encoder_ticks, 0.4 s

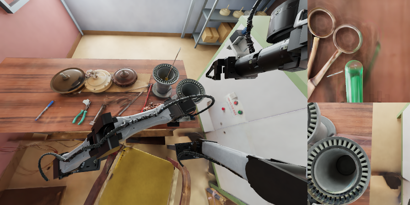R joints -13 78 99 -84 -7 -11, 279 -353 316, 46 1 -89, 0 -100 -2, 93. L joints -71 147 131 -59 1 27, 182 -216 22, 7 -24 -97, -99 12 -10, 30. Camera 53 -57 588, 41 -8 -91, -9 -99 5
1903,2939,3175,1092,1971,1920,93,1245,3726,3536,1380,2055,2353,30

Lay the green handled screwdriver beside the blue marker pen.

1903,2939,3175,1092,1971,1920,93,1242,3739,3540,1404,2054,2351,31
